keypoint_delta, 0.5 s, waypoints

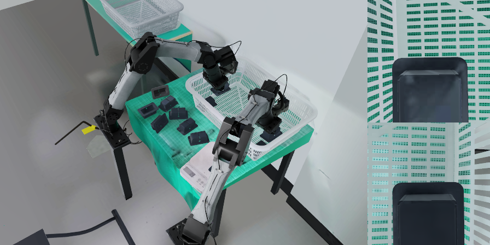R 347 1029 887, 39 91 17, 60 -11 -79, 33. L 157 1015 1127, 28 91 30, 57 9 -81, 34. Camera 1124, 0 74 67, 100 0 0

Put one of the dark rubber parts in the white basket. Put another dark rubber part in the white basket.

R499495499506497499500498506 L502509504497499511502498503
